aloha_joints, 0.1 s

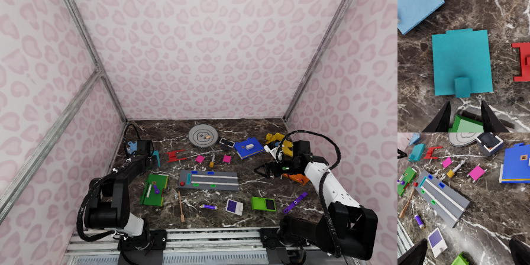R joints -12 69 48 -49 -44 -28, 265 -241 150, 37 63 -68, 51 -75 -42, 95. L joints 0 85 45 -21 -6 -10, 345 323 65, 48 10 -87, 22 -98 0, 39. Camera -140 64 874, 66 -1 -75, -2 -100 0
[0.002, 1.480, 0.794, -0.361, -0.100, -0.179, 0.41, -0.210, 1.211, 0.839, -0.847, -0.771, -0.497, 0.99]

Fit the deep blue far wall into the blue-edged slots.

[0.108, 1.400, 0.847, -0.673, 0.304, 0.188, 0.43, -0.105, 1.488, 1.044, -0.682, -0.476, -0.400, 0.64]
